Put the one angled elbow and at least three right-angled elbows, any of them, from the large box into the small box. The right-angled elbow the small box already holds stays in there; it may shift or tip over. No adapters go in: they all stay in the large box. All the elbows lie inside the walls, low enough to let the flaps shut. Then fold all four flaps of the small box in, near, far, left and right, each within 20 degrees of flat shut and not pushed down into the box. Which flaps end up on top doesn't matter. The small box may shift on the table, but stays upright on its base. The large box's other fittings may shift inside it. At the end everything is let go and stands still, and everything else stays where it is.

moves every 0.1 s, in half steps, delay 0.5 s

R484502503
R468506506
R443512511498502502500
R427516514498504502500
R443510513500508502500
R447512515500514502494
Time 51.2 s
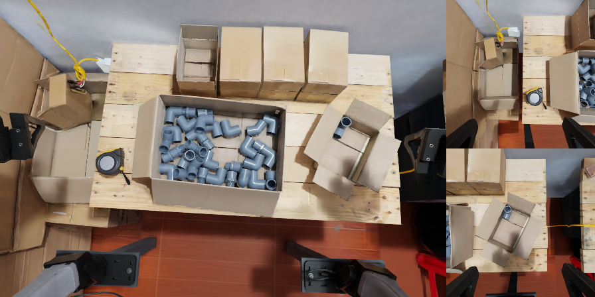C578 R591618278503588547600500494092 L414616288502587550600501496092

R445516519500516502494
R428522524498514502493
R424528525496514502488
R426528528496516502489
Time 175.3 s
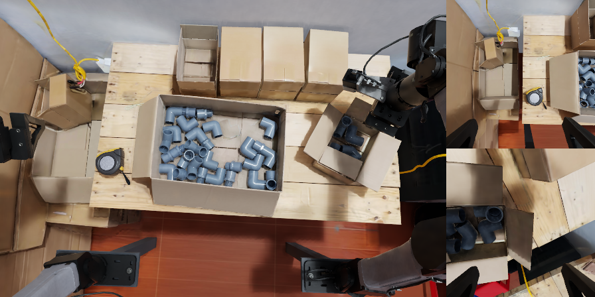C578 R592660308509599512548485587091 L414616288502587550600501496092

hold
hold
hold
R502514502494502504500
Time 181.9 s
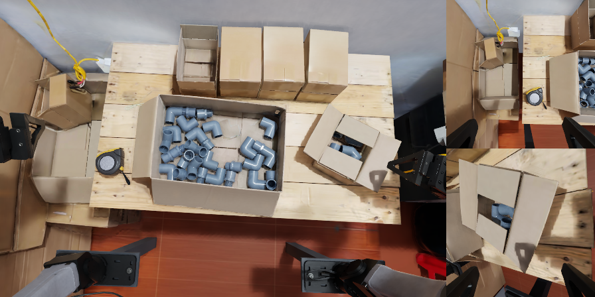C578 R602663272451583529580555478091 L414616288502587550600501496092

R498502504
hold
hold
hold
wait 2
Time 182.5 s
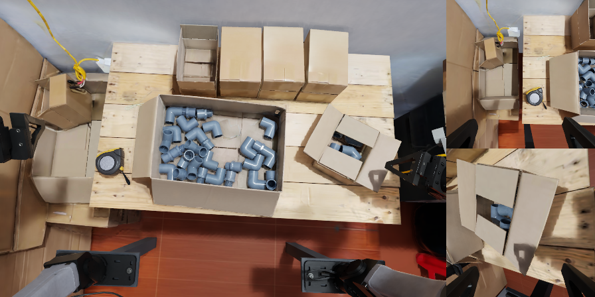C578 R602665272451582529580556477091 L414616288502587550600501496092

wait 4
R494512506
R487528511
R481542515
R477546523502502498500
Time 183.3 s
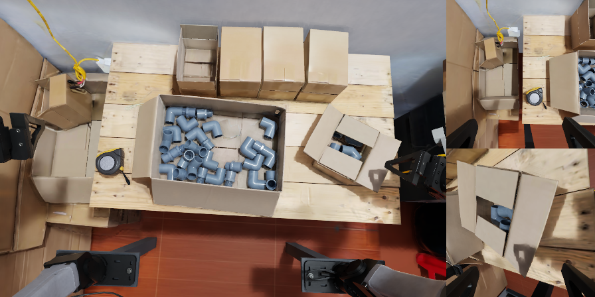C578 R602665272451582530579556476091 L414616288502587550600501496092

R474544528
R474540532504502496500
R470524540506502494500
R467510544508502494500
R475478541508502494500
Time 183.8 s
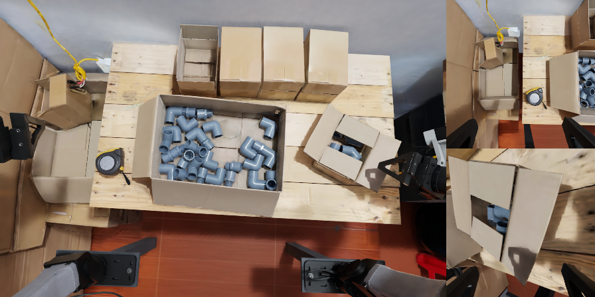C578 R599670272450582529579557475091 L414616288502587550600501496092

R486450535508504494500
R494434526508504496500
R497422524506502496500
R489422517
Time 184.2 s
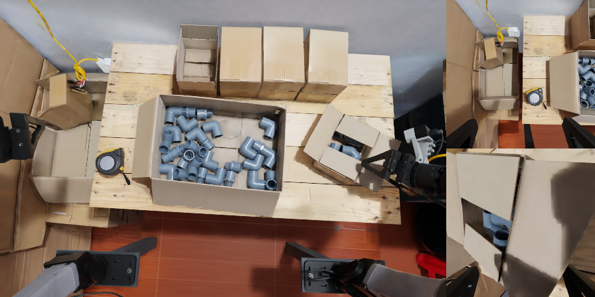C578 R593677275450582528579557475091 L414616288502587550600501496092

R477426513
R463438516494500498500
R455448519491500491500
R450472527485502485500
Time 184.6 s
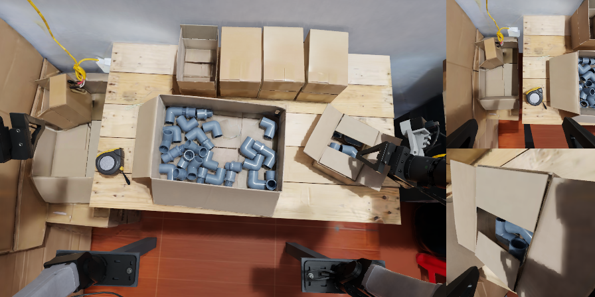C578 R591672280452582532580556476091 L414616288502587550600501496092

R454492531481504477500
R464516530479508475500
R476532531482510473500
R490548529484510473500
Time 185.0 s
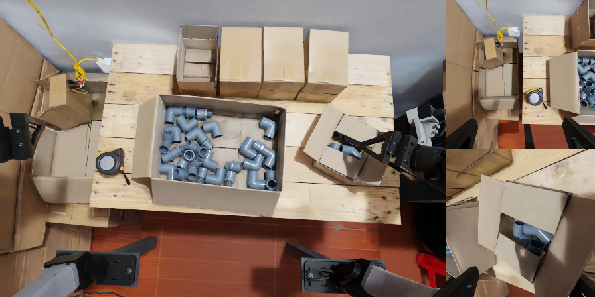C578 R587663284453582533580555478091 L414616288502587550600501496092

R500558528486510473500
R507556524490508473500
R511556521491506475500
R513550517493504478500
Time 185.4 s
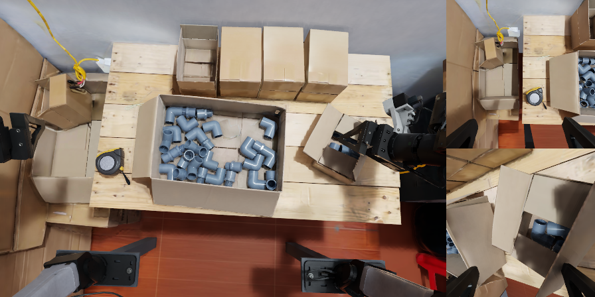C578 R576662286457587524584549476091 L414616288502587550600501496092

R515546515493504480500
R515510513497504482500
R515476513501502484500
R515446511503502482500
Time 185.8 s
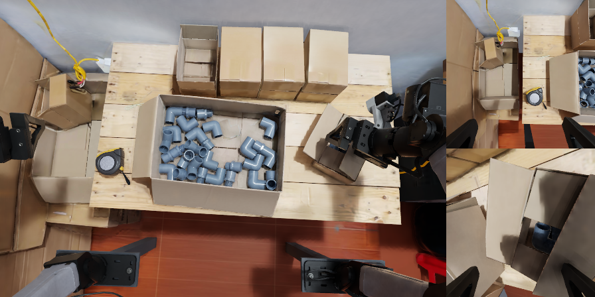C578 R572668288464592518587540471091 L414616288502587550600501496092

R515418513505502480500
R507404512504502466500
R497402510505502454500
R487430517501504444500
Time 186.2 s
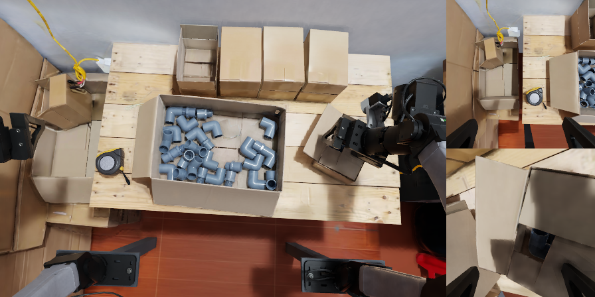C578 R572672289469594516589535469091 L414616288502587550600501496092

R489460523498508440500
R496494536500512436500
R503520546502514436500
R516526537501514446500
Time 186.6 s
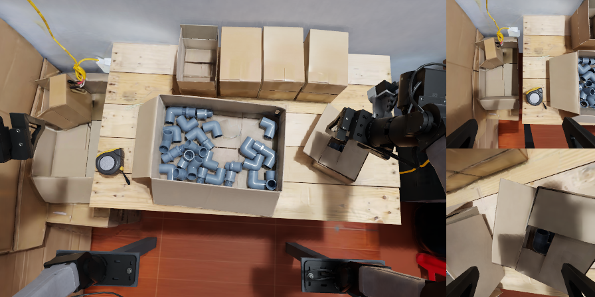C578 R571662293475595520591530471091 L414616288502587550600501496092

R526524536507514452500
R530516536511512459500
R526518538512508461500
R520522537510506465500
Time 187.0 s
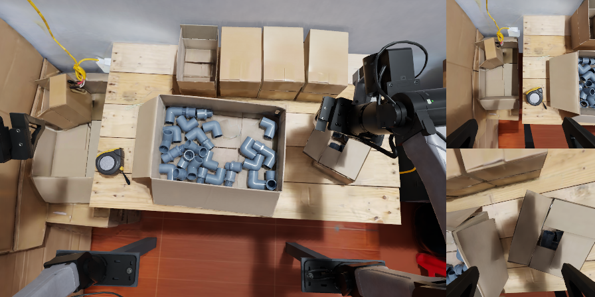C578 R563655297496597522596510475091 L414616288502587550600501496092

R518520531508506470500
R521520525508506474500
R521520523507504476500
R521522521507504476500
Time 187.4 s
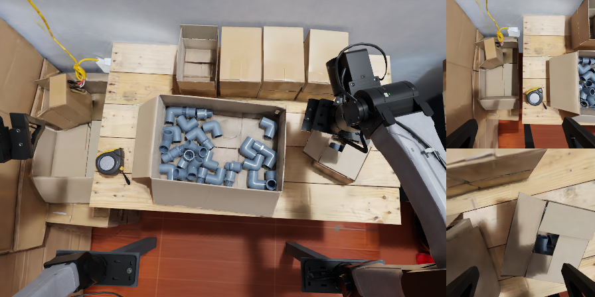C578 R563660299514597520596492472091 L414616288502587550600501496092

R519524521505502476500
R517524523505502476500
R517520521505502478500
R517514519505502480500
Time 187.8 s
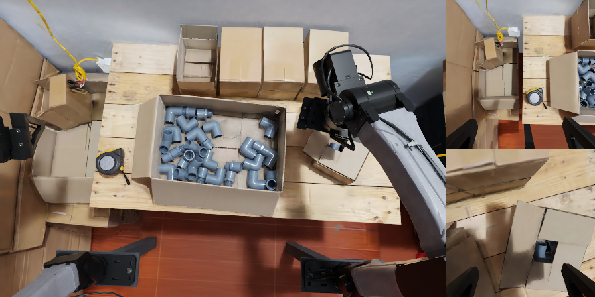C578 R563663301521595521594485471091 L414616288502587550600501496092

R517508517505502482500
R515506517505502484500
R515508515505502484500
R515508515505502484500
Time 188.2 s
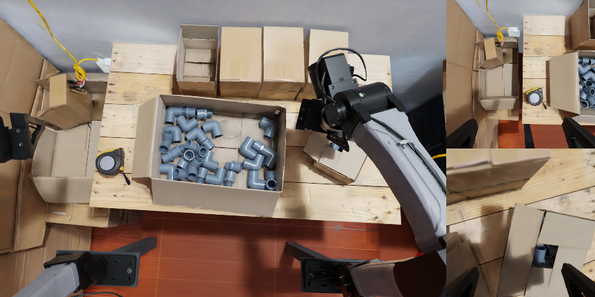C578 R564665301525594522594482470091 L414616288502587550600501496092

R515508515505502484500
R513506515505502484500
R513504515505502484500
R513504515505502484500
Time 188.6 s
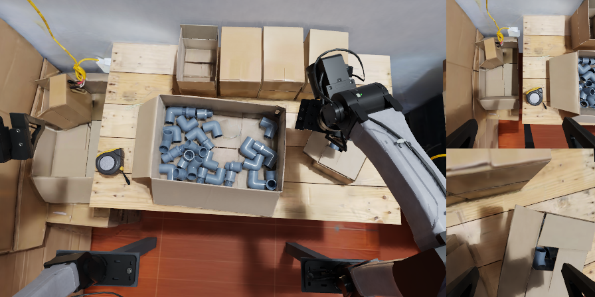C578 R564666302526594522594481470091 L414616288502587550600501496092

R515504513503502484500
R515506513503502484500
R515506513503502484500
R515506513503502484500
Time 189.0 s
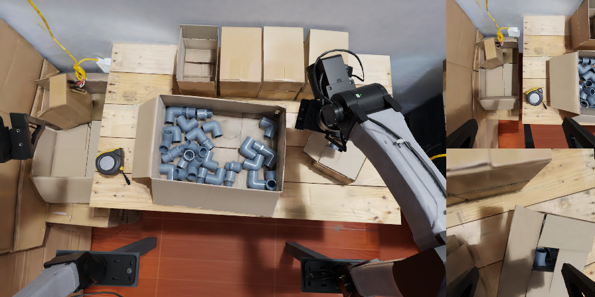C578 R564666302527594523593481470091 L414616288502587550600501496092

R515506515503502484500
R515506513503502484500
R513504513505502486500
R511498513505502488500
R511498513505502490500
R509498511505502490500
R509498511505502490500
R509498511505502490500
R509500511505502490500
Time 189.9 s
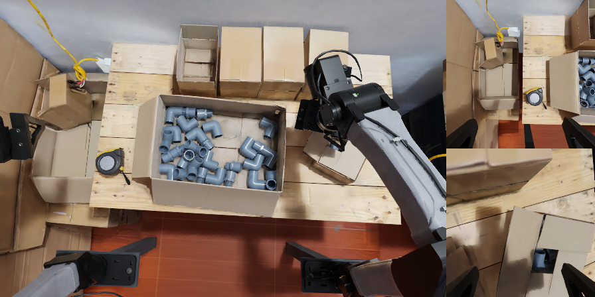C578 R565667302528593522593479470091 L414616288502587550600501496092

R509498511505502490500
R509500511505502490500
R509500509502500492500
R508500508502500492500
R508500508502500492500
R508502508502500492500
R508502508502500492500
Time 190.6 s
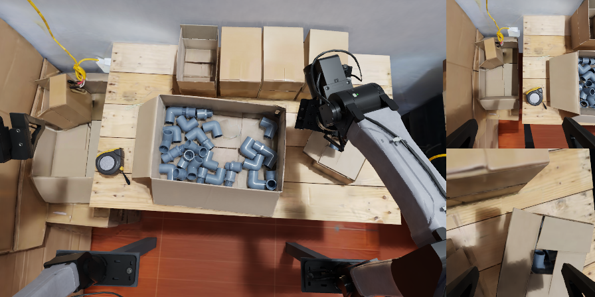C578 R565667302529593523593478469091 L414616288502587550600501496092

R508502508502500492500
R508502506502500492500
R508502506500500492500
R506502504500500494500
R504502504
R504500504
R504500504
R504500504
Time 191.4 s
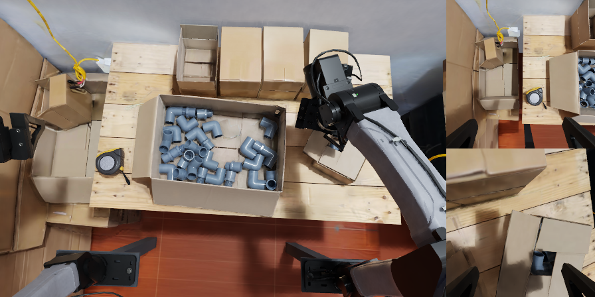C578 R565667303531592524592477469091 L414616288502587550600501496092

R504500504
R504500504
R502498504
R502496504
R500496504
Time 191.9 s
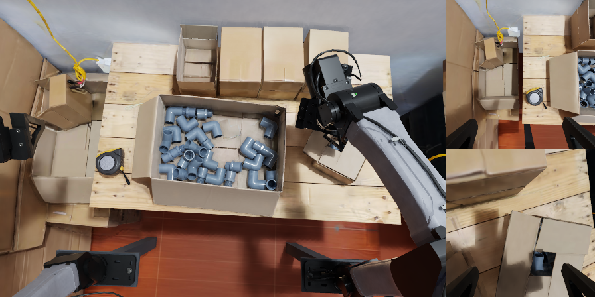C578 R566667303531592524592477469091 L414616288502587550600501496092

R500496504
R500496504
R504514506
R508530508502498500500
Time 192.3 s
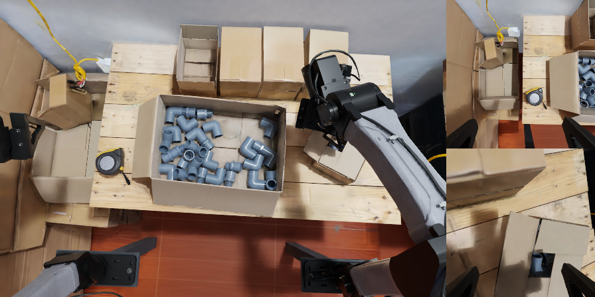C578 R566667303533592523592475469091 L414616288502587550600501496092

R513546511500496500500
R517556509498494498500
R524554501491494487500
R533550492485496479500
R545530487482498471500
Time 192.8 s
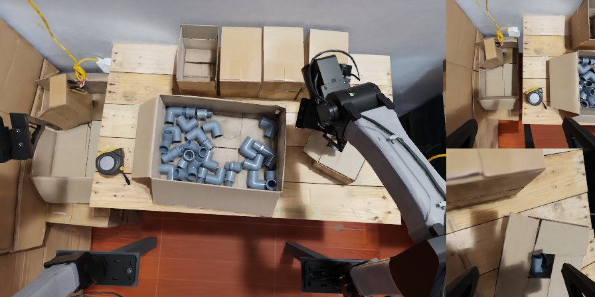C578 R566668304533591524592475469091 L414616288502587550600501496092

R551510479480498465500
R547480479482496469500
R543458477482496473500
R535432480487498481500
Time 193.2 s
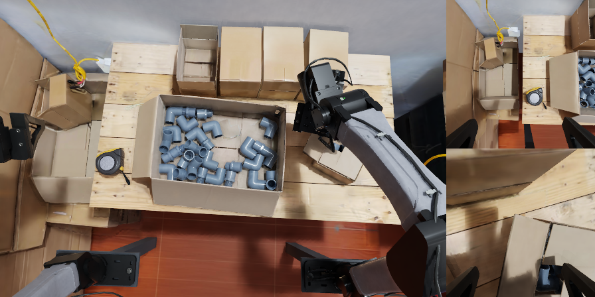C578 R567676304535591522591472471091 L414616288502587550600501496092

R529418482491498487500
R530418476491498491500
R534416470492498494500
R546426461496498500500
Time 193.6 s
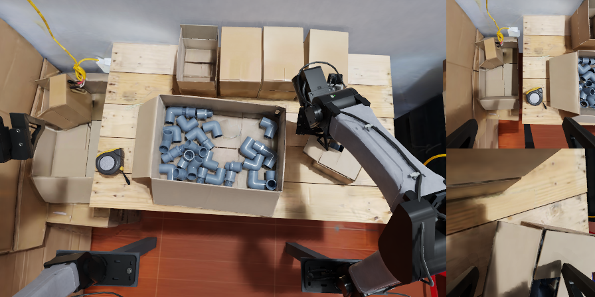C578 R572679303547587517587459473091 L414616288502587550600501496092

R559436453500498506500
R567458446503498510500
R564486444503496516500
R547512459505494518500
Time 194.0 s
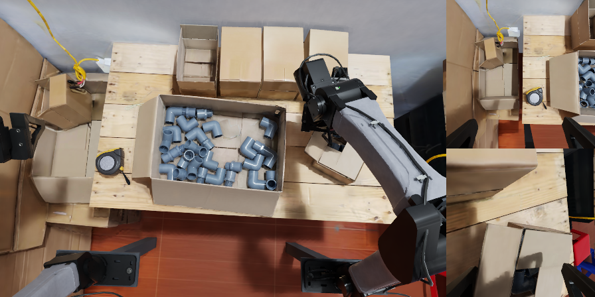C578 R574672303551585516585454474091 L414616288502587550600501496092

R534524474507492520500
R519530487509492519500
R510532495511492519500
R504526500513492517500
